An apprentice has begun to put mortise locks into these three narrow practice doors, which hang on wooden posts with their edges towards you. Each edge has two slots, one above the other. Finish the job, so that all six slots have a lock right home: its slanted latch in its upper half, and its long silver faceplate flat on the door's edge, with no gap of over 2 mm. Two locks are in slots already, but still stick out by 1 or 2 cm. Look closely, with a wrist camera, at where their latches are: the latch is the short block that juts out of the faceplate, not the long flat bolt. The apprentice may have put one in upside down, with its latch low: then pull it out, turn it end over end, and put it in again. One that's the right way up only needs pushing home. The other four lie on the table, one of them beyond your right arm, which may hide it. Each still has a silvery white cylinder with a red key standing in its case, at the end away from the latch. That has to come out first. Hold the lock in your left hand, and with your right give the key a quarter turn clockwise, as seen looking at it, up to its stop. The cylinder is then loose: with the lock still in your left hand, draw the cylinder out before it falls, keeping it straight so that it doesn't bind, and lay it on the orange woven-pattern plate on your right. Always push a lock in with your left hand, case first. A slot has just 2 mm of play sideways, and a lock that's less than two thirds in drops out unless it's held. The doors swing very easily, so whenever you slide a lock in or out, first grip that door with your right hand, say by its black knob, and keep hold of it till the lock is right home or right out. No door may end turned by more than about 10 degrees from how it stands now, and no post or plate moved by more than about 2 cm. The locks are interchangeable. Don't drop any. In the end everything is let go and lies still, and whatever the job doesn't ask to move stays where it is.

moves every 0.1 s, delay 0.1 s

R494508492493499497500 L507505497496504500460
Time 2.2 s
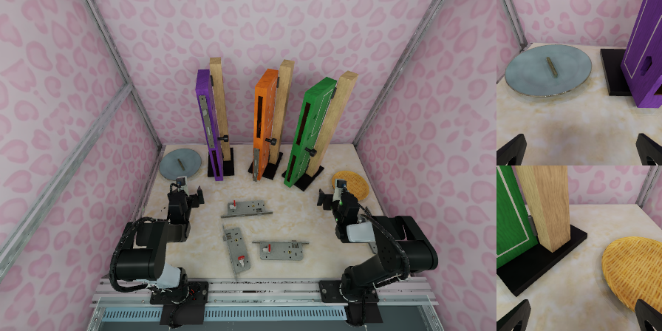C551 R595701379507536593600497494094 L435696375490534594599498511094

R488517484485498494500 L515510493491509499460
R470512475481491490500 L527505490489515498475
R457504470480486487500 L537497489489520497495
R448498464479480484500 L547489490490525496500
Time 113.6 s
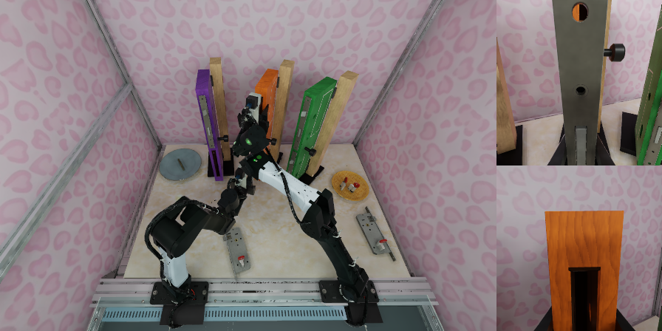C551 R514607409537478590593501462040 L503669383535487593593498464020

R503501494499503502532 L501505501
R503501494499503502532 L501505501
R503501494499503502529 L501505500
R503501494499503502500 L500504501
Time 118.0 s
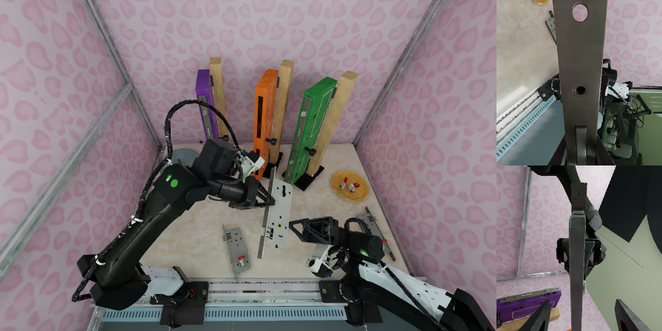C551 R534631308413450503547417469058 L517620316587550497547416471020

hold
hold
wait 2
R495497506499502502500
R489493511498504504500
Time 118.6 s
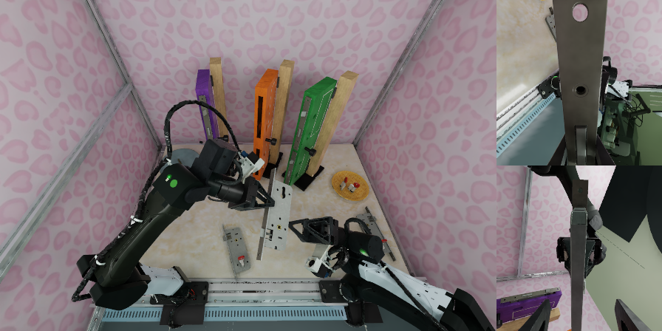C551 R533631308413450503546417470058 L517620315587550496547416472020

R481492513497504503500
R478487514498505503500
R483479509501504505500
R486478507502504505500
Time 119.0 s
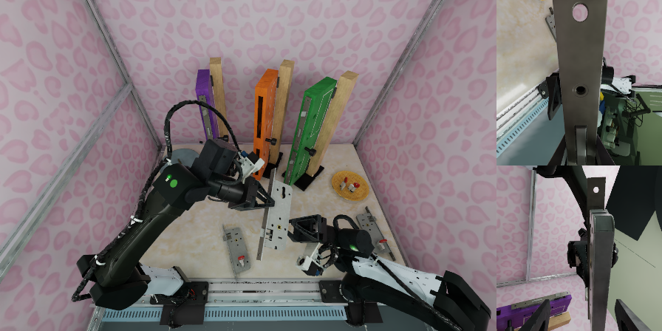C551 R526633309412453504545414476058 L517620315587550496547416472020

R493479504503503505500
R496480501503503504500
R499485502503503504500
R500488503502503503500
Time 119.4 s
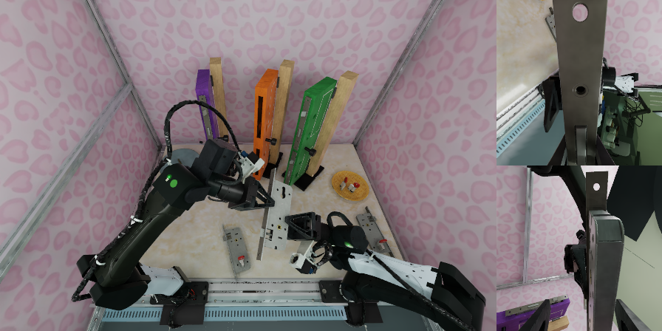C551 R522630309413451503546415475058 L517620315587550496547416472020

R502489504502503503500
R502489504502503503500
R502489503502503503460
R502488503502503503460
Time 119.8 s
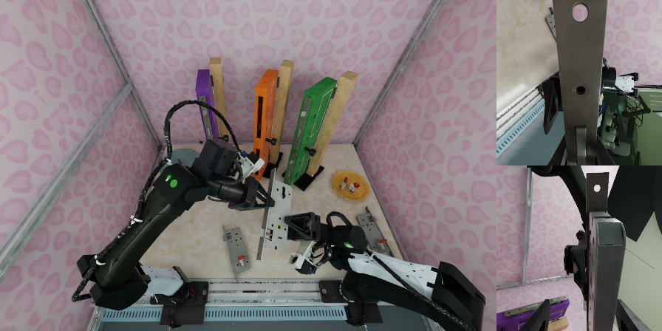C551 R522629309413451503546415474049 L517620315587550496547416472020

R502490503501502503461
R499499504499501500481 L501499500
R499502503499501499487 L501498500
R499502503499501499487
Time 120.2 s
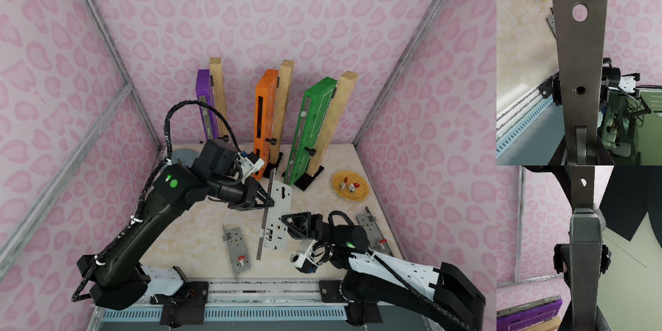C551 R523626309414448503549417472014 L517621315586550496547417472020

R499502503499501499487
R499502503
R499502503
R499502503
R499502502
R499502502
R498502502
R498502502
R499501501
hold
R499501502
R499502502 L501499500500501499540
R499502502 L501499500500500499540
L501500500500500500534
R504493497501500503490 L498504501
R504493497501500503490 L498504501
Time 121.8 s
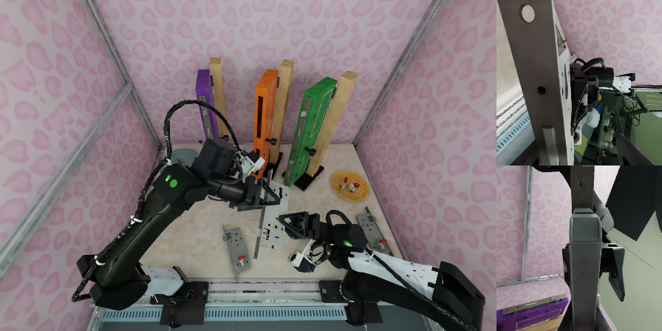C551 R521629310413452505545415473014 L518619315588548495545415472060

R504493497501500504490 L498504501
R504493498501500504490 L498504501
R504493498501500503490 L498504501
R504493498501500503490 L493502501
R504494498501500503490 L489500501
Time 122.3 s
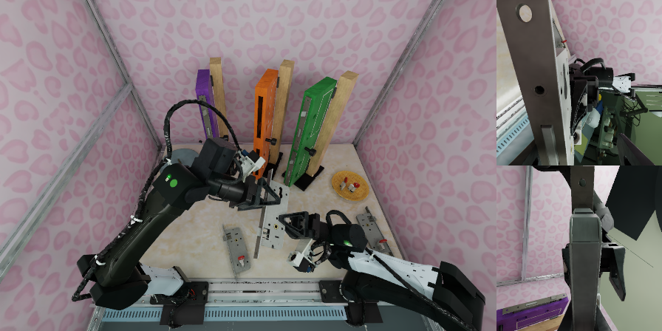C551 R521628310413451505546415473014 L518619315588548495545415471061

R504494498501499503490 L479494501500500502500
R503495499 L472491501500500502500
R502496498494495502490 L470490501506504502500
R502496497488491502490 L471495499510508504500
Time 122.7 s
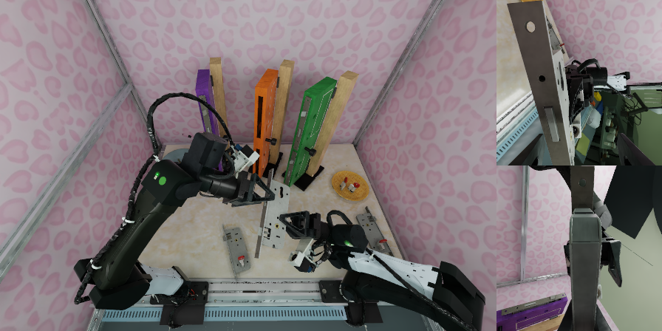C551 R522628311413450505547415476014 L513612316589545498542416466061

R504493496478485504490 L481506499517513507500
R505491495470480505490 L489513500522516508500
R506489495462475506490 L496515498530520508500
R507487495457472507490 L498513497537522507500
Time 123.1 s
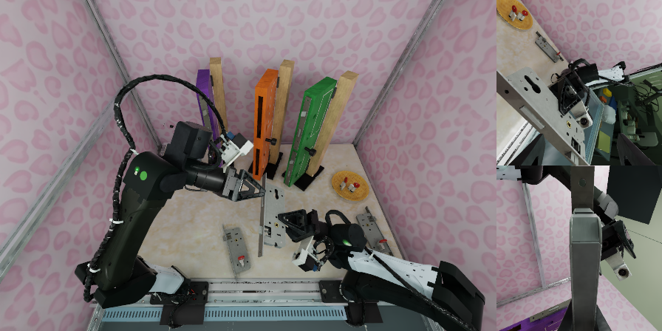C551 R521629311412453507548412504014 L508606315590544497534427440061

R508485495452469508490 L500511495542524506500
R509484495450468508490 L501510493545524506500
R509483496450468509490 L501512492545523506500
R509483496452468509490 L501514493545521506500
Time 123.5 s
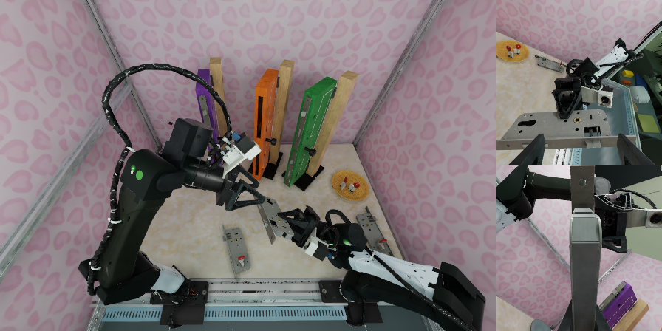C551 R521629311412454508542430558014 L509603313590543495512463408061

R508483495457471508490 L499518493541518507500
R507482495462473508490 L497518490538516506500
R506482493472478507490 L497519490529511506500
R506482492481482507490 L498522491522506506500
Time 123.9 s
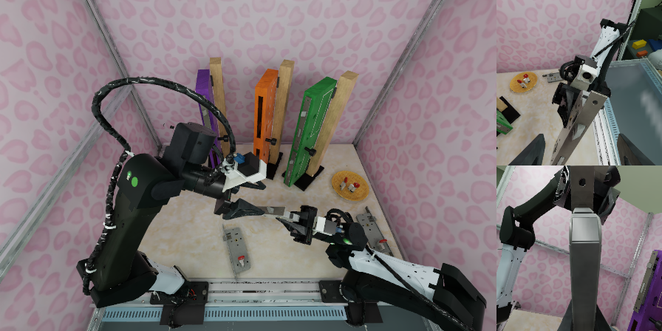C551 R522629313411455510526470592014 L510602307589544493490506401061

R506482491491488506490 L502525497512501507500
R505482490498492505490 L504527502505497508500
R505482490504495505490 L505525508501494508500
R505482490506497505490 L505524510499493508500
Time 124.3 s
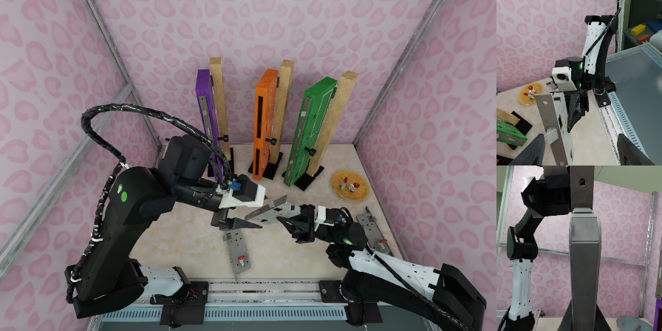C551 R522629313411455510517488598014 L511603301589545492481522404061

R505482490507497504490 L503522511498493508500
R505482490508498504490 L501521511497493508500
R505482491508498504490 L500521511496493508500
R505485492507499504490 L500521510495493508500
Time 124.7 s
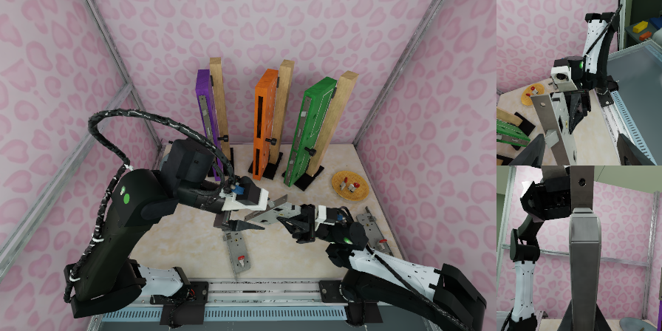C551 R522627312412454508515488598014 L512603301589545494481525405061

R505490494505499503490 L500521510495494508500
R503495497503500502490 L500518508496495507500
L499513506497496505500
R500501502 L499509503497498504500
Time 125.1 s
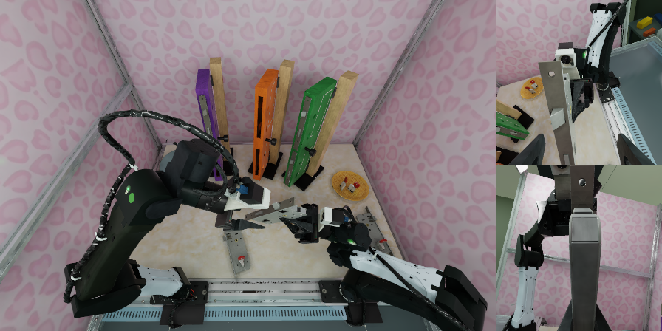C551 R524624310413450504514483597014 L512607303587548496484522404061

R499503503 L499506501498499502500
R499503503 L499503500
R499503502
R498503502
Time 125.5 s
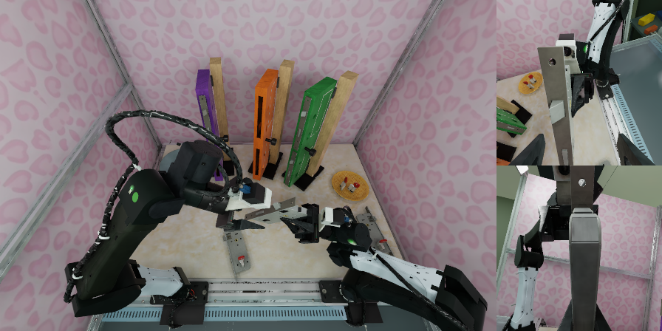C551 R524624310413450504515483597014 L512609304586550497485520403061

R499503502
R499503502
R498503502 L505499503500502498500
R499503502 L510498506500504496500
R499503502 L514503515500502497500
R499502502 L517506524500499497500
R499502502 L519506520501499497500
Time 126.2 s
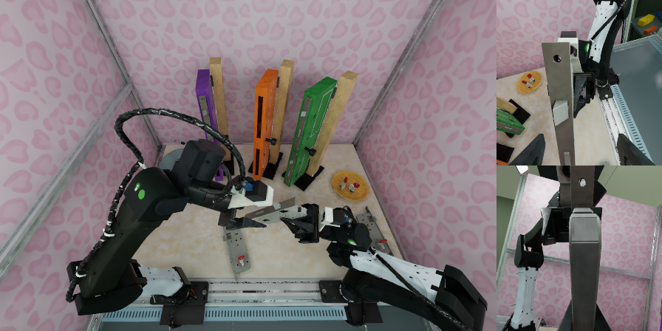C551 R524624310413450504515483597014 L513611306586551496485517403061

R499502502 L519502512502501496500
R499502502 L517498504502502496500
R499502501 L516498502502502496500
L514500499501503497500
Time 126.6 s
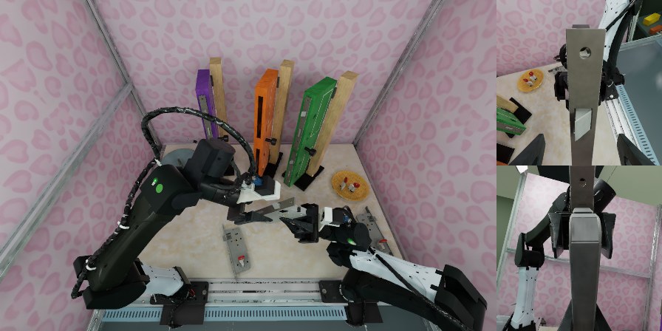C551 R524624310413450504515483597014 L517614310586551497486517402061

L511502500
L508499501
L506497501
L505495500
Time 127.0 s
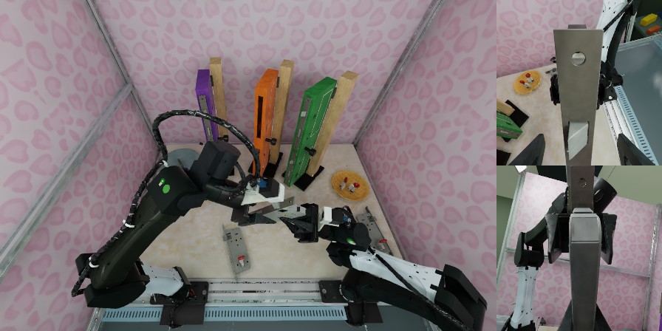C551 R524624311413451505515483597014 L519615310586551495485516402061

L505495500
L505495500
L504496500
L503496501
